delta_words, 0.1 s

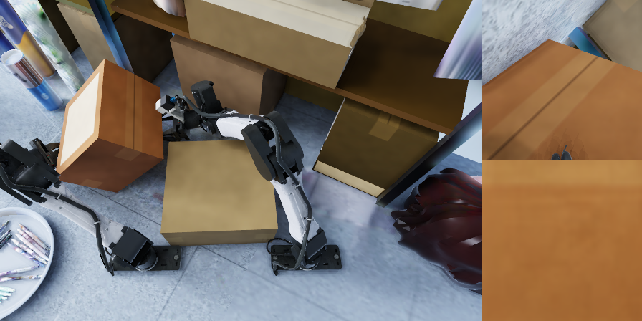R -247 752 535, -96 24 -11, -12 -1 99, 65. L -534 791 503, 61 29 73, -42 -66 62, 0. Camera 890, 1 87 49, 100 -1 0

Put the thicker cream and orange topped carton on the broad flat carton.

R right 1 down 4 near 1 tipaway 0 close 1 L right 1 up 3 tipaway 0
